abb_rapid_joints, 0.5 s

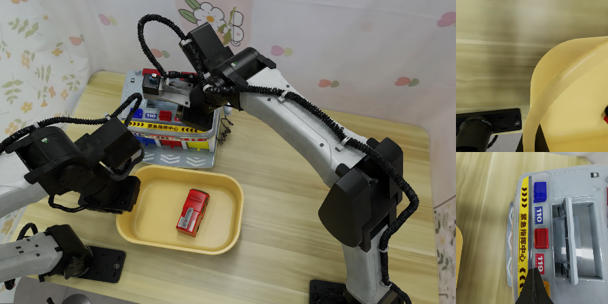R joints 47 122 116 -54 -20 -41, 313 117 174, 7 59 -81, 99 3 11, 0. L joints -38 61 50 -75 6 -38, 117 196 118, -1 -14 -99, 0 -99 14, 2. Camera -26 -35 741, 42 6 -90, 14 -99 0
T_ROB_R: MoveAbsJ [47.4,121.8,115.8,-53.6,-20.4,-41.0], vmax, fine, tool0;
T_ROB_R: g_MoveTo 0.0;
T_ROB_L: MoveAbsJ [-37.9,61.0,50.3,-74.9,6.4,-38.2], vmax, fine, tool0;
T_ROB_L: g_MoveTo 2.4;

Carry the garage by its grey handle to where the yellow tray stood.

T_ROB_R: MoveAbsJ [45.6,123.5,116.7,-50.6,-20.6,-40.9], vmax, fine, tool0;
T_ROB_L: g_MoveTo 0.0;
